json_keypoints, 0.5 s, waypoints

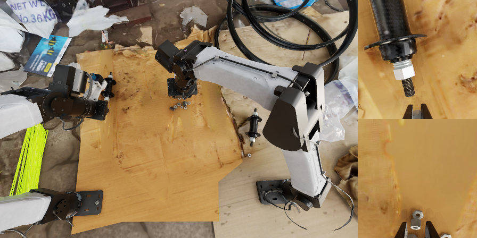R 372 -16 26, 16 8 -98, 5 -100 -7, 21. L 319 278 28, 33 -9 -94, -25 -97 0, 10. Camera 76 7 547, 35 -2 -94, -5 -100 1
{"right": {"points": [352.9, -25.3, 144.4, 371.2, 4.6, 27.8, 373.1, -36.3, 24.8]}, "left": {"points": [279.7, 288.1, 140.4, 315.7, 263.2, 27.6, 323.2, 292.4, 27.6]}}

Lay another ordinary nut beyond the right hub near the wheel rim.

{"right": {"points": [353.1, -23.2, 137.1, 371.4, 6.0, 20.3, 372.7, -35.1, 17.5]}, "left": {"points": [277.8, 287.5, 127.7, 312.2, 268.3, 13.9, 317.1, 287.7, 13.9]}}
